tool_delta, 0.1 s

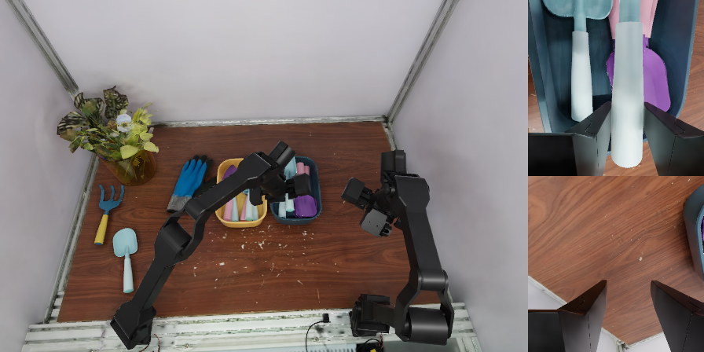R 304 789 395, 2 95 30, -88 -13 46, 35. L 84 867 467, 44 89 10, 90 -44 -2, 19. Camera 967, 1 84 53, 100 -1 0

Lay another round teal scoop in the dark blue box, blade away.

R500500500500500500499 L500500500500500500481
